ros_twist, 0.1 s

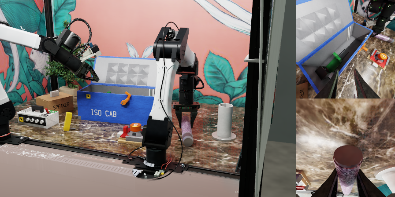R 334 -314 26, -10 -6 -99, 31 -95 3, 38. L 301 68 193, 55 -56 -62, -71 -70 1, 38. Camera -973 -642 518, 90 34 -27, 35 -94 0

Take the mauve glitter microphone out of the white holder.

right_twist: {linear: {x: 0.011, y: -0.005, z: 0.007}, angular: {x: -0.02, y: -0.06, z: 0.00}}
right_gripper: {position: 0.000}
left_twist: {linear: {x: 0.000, y: 0.000, z: 0.000}, angular: {x: 0.00, y: 0.00, z: 0.00}}
left_gripper: {position: 0.039}
